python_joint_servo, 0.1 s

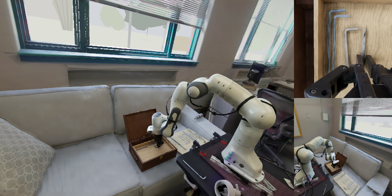R joints 22 71 -4 -99 -25 161 -45, 487 148 79, -8 -23 -97, -100 2 7, 9. Camera -196 864 991, 73 -53 -43, -52 -84 16
arm.servo_j([0.389, 1.247, -0.075, -1.720, -0.437, 2.802, -0.785])
arm.gripper.move(0.009)

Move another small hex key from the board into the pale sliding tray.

arm.servo_j([0.387, 1.189, -0.072, -1.769, -0.436, 2.790, -0.786])
